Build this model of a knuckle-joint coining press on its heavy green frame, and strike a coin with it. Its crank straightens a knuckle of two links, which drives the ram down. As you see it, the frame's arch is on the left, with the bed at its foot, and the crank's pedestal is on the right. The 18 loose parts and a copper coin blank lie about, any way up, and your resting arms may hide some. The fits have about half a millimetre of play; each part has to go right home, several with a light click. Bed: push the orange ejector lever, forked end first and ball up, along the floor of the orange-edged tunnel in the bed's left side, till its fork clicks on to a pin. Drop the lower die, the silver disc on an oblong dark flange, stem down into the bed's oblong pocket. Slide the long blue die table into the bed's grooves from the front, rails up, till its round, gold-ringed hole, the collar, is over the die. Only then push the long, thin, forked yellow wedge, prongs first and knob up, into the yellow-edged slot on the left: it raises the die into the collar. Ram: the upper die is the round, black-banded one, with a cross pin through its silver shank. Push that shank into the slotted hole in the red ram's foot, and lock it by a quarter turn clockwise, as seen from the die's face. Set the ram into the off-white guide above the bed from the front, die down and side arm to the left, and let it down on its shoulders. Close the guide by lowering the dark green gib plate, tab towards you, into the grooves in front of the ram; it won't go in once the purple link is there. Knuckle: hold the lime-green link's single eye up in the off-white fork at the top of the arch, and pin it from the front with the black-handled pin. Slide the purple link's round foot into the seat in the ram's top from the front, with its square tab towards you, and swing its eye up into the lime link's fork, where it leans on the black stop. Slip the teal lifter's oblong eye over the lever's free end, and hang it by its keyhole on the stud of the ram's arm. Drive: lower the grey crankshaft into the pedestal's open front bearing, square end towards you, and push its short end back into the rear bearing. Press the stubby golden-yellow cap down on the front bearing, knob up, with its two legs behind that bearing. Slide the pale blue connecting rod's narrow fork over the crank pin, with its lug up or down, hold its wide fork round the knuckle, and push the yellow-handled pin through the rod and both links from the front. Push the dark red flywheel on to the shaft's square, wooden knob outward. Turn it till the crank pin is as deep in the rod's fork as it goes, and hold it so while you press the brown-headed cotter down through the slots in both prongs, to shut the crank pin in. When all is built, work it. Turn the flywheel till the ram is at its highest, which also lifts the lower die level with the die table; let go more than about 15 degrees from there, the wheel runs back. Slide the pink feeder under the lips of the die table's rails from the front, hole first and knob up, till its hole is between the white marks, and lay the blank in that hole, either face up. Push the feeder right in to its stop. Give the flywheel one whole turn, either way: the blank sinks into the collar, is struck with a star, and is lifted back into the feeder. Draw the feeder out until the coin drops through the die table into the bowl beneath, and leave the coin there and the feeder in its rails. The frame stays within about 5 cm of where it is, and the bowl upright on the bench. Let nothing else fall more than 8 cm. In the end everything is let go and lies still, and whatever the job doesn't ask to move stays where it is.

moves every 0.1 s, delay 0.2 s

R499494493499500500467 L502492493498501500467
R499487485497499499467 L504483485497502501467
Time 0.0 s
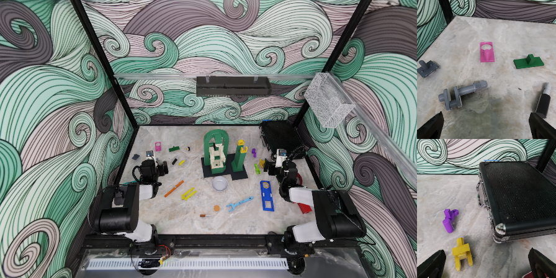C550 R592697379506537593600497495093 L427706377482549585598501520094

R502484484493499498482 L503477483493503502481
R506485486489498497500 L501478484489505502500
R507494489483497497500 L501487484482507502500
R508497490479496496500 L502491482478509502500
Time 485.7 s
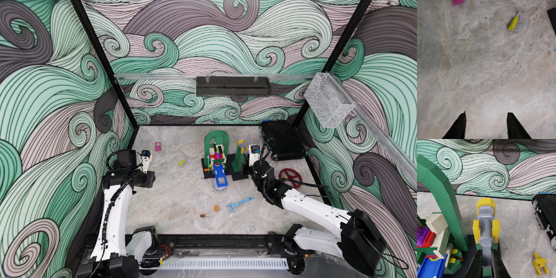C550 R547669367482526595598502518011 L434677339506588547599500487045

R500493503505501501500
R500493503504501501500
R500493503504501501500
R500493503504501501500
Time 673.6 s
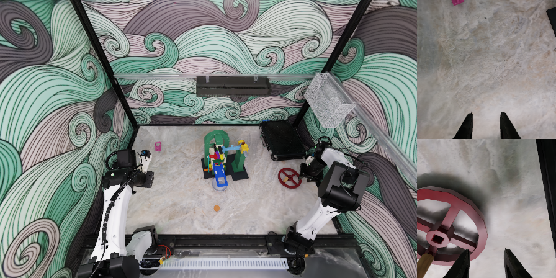C550 R630713356499600500592501462039 L434677339506588547599500487031

R499508514501484499500
R500504512501488499500
R500502511502492499500
R501502510502495498500
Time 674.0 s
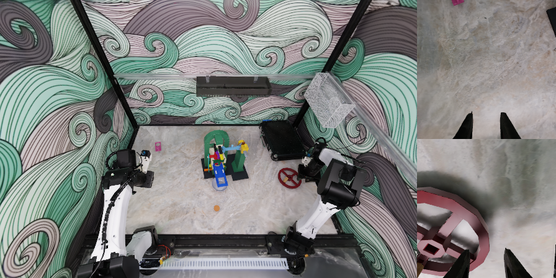C550 R630716358498600499597502474039 L434677339506588547599500487031

R500502508502497498500
R499504507
R499505505
R498506503
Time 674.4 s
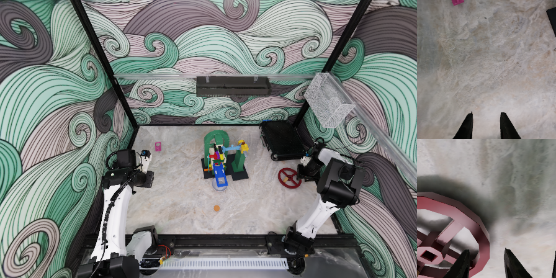C550 R630717359499600501597501477039 L434677339506588547599500487031

R498507502
R497505501
R497504501
R497503500
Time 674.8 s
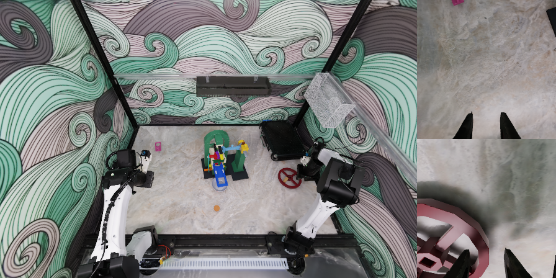C550 R630718360499600502597501477039 L434677339506588547599500487031

R497502500
R497502500
R497502500
R499502499
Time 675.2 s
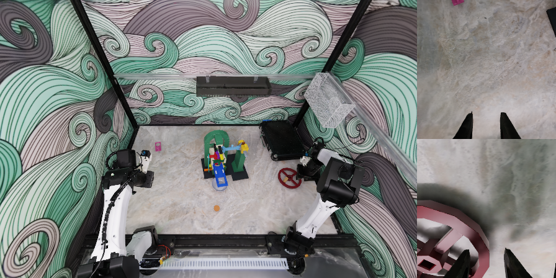C550 R630718360499600502597501478039 L434677339506588547599500487031

hold
hold
hold
hold
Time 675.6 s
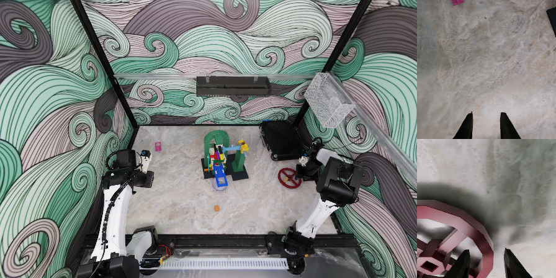C550 R629719360499600501598501478039 L434677339506588547599500487031

R500500500500500500461
R500500500500500500461
R500500500500500500483
R500500500500500500489
R500500500500500500489
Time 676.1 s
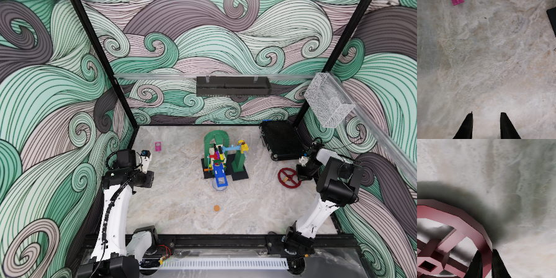C550 R629719360499600501598501478011 L434677339506588547599500487031

R500500500500500500489
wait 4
R500498500
R500496500
R500491500
R500487500
R496473500504499500490
R493459500507498501490
R485454501515496501490
R477454503522494501490
R470464504526491502490
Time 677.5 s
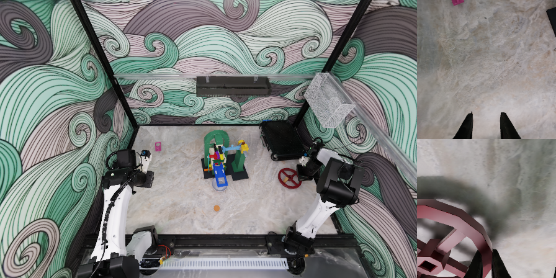C550 R629714359500600503598501479011 L434677339506588547599500487031

R468474508527489502490
R470478515529488502490
R473477520531488501490
R475471525533488500490
